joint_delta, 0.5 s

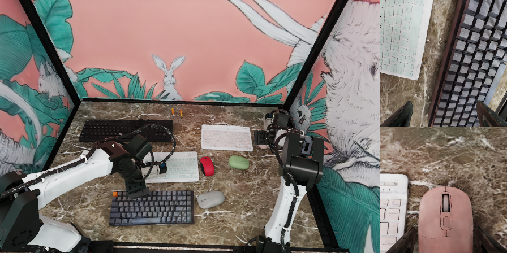R joints -13 124 78 -8 -8 -11, 514 -401 18, 59 1 -81, 1 -100 0, 74. L joints -41 83 58 -55 6 34, 210 123 107, 6 -19 -98, -95 -32 1, 80. Camera -126 -44 869, 63 0 -77, 3 -100 2

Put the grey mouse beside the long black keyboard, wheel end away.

R500468529439500500501 L500500500500500500501
